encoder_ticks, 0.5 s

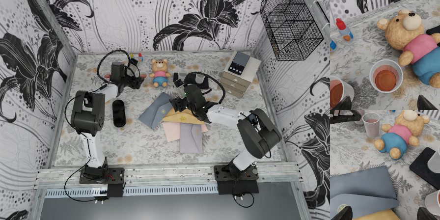R joints 35 94 48 10 0 1, 362 -49 115, 66 46 -59, 57 -82 0, 76. L joints -10 115 70 7 20 12, 510 160 94, 67 -45 -59, -55 -84 1, 76. Camera -166 21 995, 46 -1 -89, -3 -100 0
2452,3114,2595,2156,2053,2058,76,1936,3360,2842,2125,2278,2183,76

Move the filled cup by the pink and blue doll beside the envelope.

2452,3114,2595,2156,2053,2058,76,1916,3440,2878,2176,2256,2166,76
